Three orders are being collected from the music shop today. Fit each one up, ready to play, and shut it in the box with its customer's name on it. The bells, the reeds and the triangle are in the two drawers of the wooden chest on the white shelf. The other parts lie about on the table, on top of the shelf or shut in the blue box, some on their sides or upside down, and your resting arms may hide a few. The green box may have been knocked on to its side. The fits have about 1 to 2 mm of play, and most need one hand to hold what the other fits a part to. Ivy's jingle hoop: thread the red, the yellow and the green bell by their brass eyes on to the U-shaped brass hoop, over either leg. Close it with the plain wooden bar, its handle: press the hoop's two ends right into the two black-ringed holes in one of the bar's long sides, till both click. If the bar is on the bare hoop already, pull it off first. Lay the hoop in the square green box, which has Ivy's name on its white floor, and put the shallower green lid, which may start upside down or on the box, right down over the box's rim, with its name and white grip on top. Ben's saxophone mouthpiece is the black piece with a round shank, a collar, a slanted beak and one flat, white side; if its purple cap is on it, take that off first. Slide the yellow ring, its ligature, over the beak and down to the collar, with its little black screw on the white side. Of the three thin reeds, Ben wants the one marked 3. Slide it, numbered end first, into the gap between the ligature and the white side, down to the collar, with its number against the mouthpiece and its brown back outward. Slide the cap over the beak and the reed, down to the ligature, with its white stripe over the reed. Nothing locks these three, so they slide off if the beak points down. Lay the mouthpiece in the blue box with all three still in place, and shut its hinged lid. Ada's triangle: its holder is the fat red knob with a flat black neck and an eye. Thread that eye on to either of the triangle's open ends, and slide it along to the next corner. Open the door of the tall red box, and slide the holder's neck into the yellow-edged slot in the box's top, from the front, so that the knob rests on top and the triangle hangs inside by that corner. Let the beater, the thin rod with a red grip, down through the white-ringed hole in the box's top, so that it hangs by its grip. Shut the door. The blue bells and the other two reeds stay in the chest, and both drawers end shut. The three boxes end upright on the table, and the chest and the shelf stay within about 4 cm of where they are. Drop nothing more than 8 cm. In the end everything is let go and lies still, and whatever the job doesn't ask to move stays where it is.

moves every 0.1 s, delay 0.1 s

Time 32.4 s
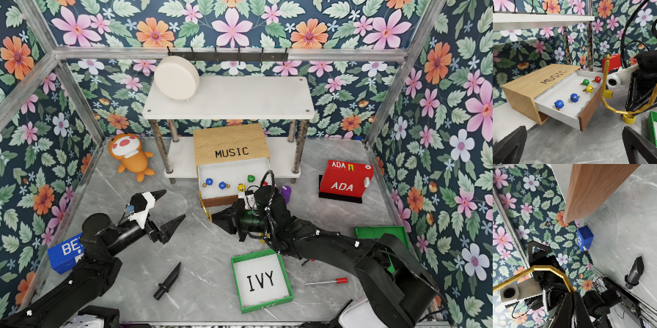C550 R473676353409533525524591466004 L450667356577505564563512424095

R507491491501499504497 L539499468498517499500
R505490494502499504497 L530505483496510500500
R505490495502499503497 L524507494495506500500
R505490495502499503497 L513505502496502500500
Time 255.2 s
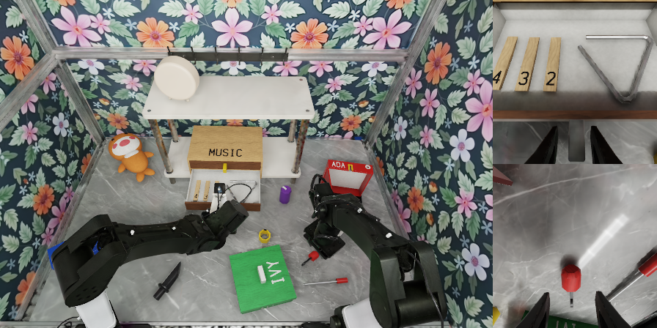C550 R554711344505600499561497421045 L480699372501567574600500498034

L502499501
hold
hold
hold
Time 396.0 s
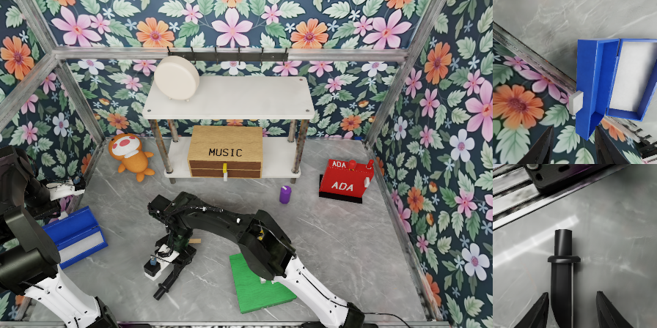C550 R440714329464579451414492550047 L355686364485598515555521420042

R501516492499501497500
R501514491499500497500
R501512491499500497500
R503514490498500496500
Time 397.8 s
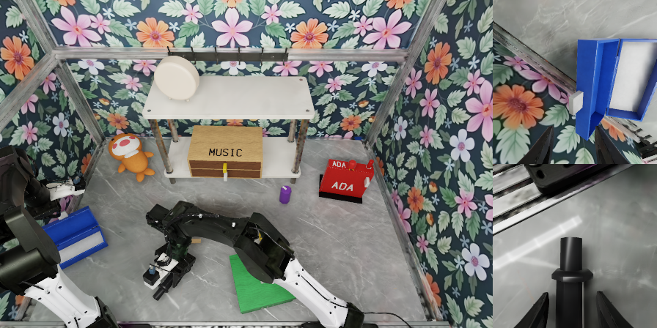C550 R440719324467579449413495549047 L355686364485598515555521420042

R501504501
R501504501
R501503501
R501503501
R501503501
R501503501
R500503501
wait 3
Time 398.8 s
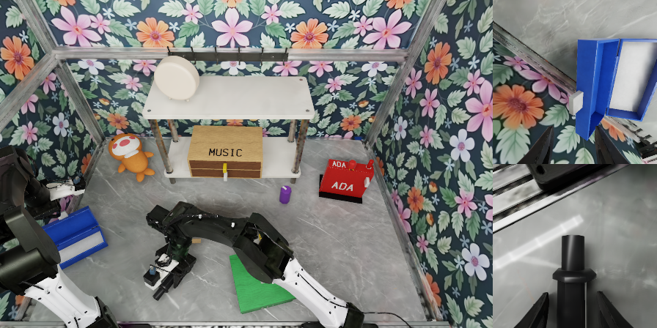C550 R440721324468580449413496549047 L355686364485598515555521420042

R499498501
R499498501
R499498501500500501491
R499498500500500501491
R500499500500500500482
R500499500500500500482
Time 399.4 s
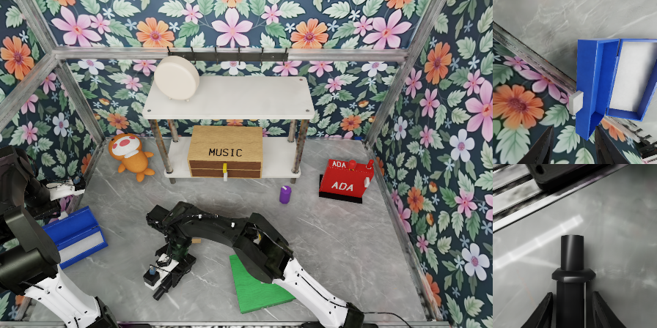C550 R440720324467580449413496549036 L355686364485598515555521420042

R500499500500500500482
R500499500500500501484
R500499500500500501484
R500499500500500500491
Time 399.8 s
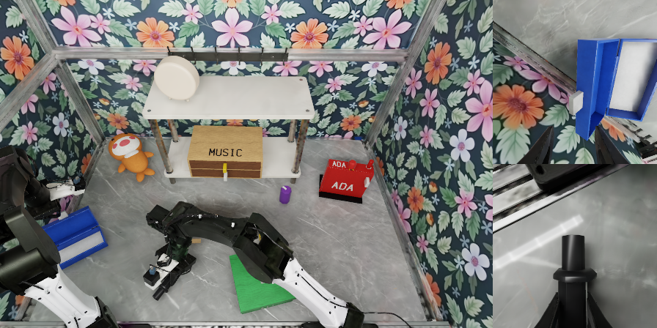C550 R440720324467580449413496549023 L355686364485598515555521420042

R500499499500500500491
R499499499500500501491
hold
hold
hold
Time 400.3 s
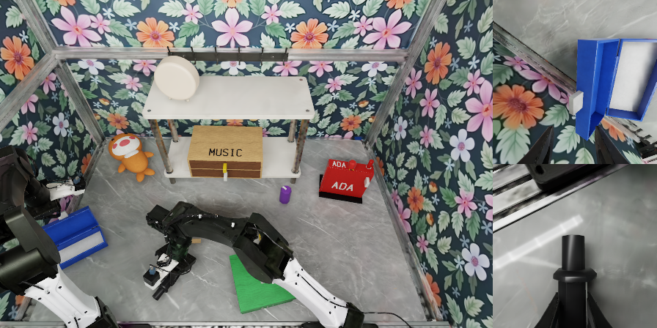C550 R440720325467580449413496549023 L355686364485598515555521420042

hold
hold
R503492500500501498490 L511500496499499497510
R504484501500502497490 L522499493498499493510
R500471507508508498490 L539496488497499489506
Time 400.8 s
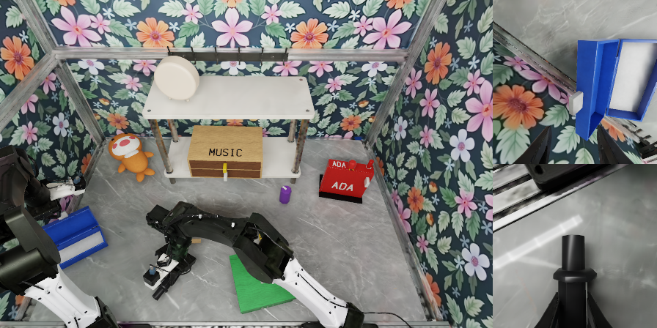C550 R440720324467580449413496550023 L355685364485598515556521420049

R494457514516513500490 L552494484496500485500
R496452514529522503490 L565493480494500482500
R499450510538528505490 L574493477493501480500
R509456501541528504490 L577494476492501479500
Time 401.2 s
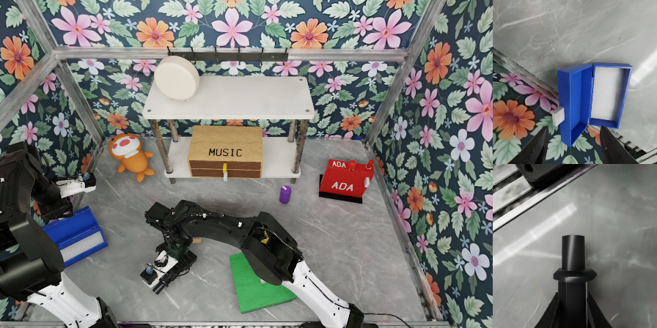C550 R443714326466588466420492559023 L369681363495599516556516418052

R509460502543527505490 L577494475491500478500
R514460513542522509490 L576493476491500478500
R521457522541518511490 L575493477491499478500
R523449537536509516490 L575493477491499479500
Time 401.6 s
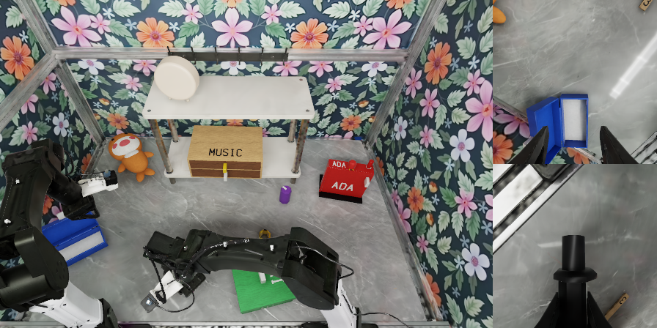C550 R453705320464593506430469564023 L391676360513598513553504416052

R520442548531502519490 L574492477491499479500
R518439555527497521490 L574491478491499479500
R518440559525494521490 L573490480490499479500
R519444557524494519490 L573490481490499479500
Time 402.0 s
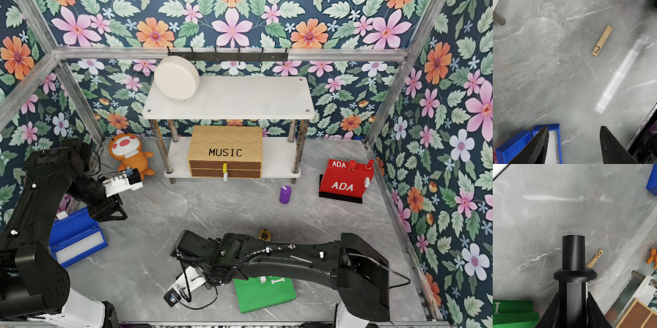C550 R465692331454584529436446555023 L414672356529595510550493413052

R519445555523494518490 L572490482490500479500
R514450546520495517490 L571489482490500480500
R512455540518496515490 L571488484491500480500
R506464529514497512490 L570488486492500481500
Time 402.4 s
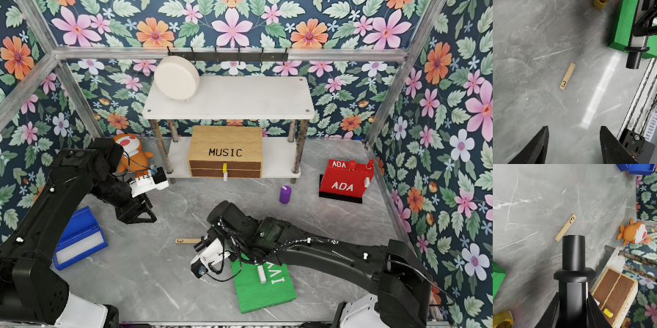C550 R476682346444572541443431544023 L436667352546589502543480412052

R502470523511498510490 L568488488493500481500
R497475515508499508490 L558493491495501484500
R495478511507500508490 L550498493496501487500
R493479508506501507490 L533507493496501493500
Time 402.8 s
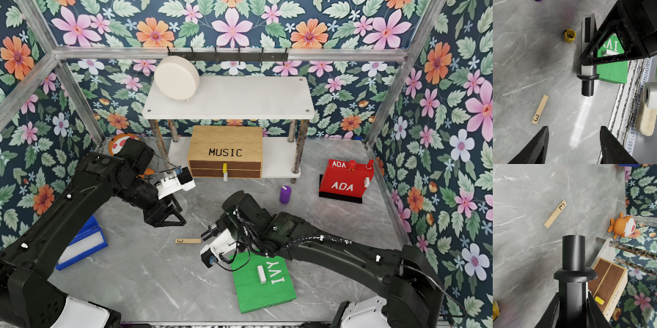C550 R479679351441568544445427540023 L456664347559581497535471411052

R493479508506501507490 L521514492496502497500
R493478509506501507490 L510513495497501498500
R493478509506501507490 L504509498
R493478509506501507490 L502505500
